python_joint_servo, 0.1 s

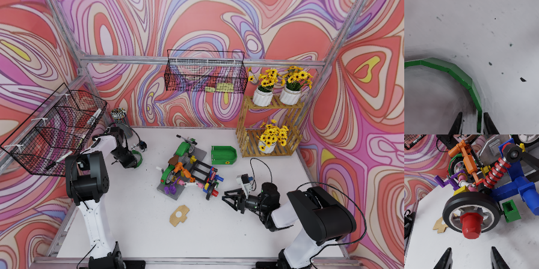R joints 12 98 13 64 -56 15, 259 -106 75, 33 92 -20, 75 -38 -54, 38. L joints 11 125 97 -53 13 59, 449 357 28, 18 -19 -97, -75 -66 -1, 19. Camera -90 15 818, 70 -1 -72, 0 -100 2
right.servo_j([0.211, 1.716, 0.235, 1.109, -0.986, 0.268])
right.gripper.move(0.038)
left.servo_j([0.187, 2.185, 1.691, -0.932, 0.225, 1.029])
left.gripper.move(0.019)

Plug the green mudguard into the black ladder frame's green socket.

right.servo_j([0.210, 1.707, 0.234, 1.093, -0.991, 0.260])
left.servo_j([0.181, 2.192, 1.675, -0.918, 0.227, 1.022])
left.gripper.move(0.017)
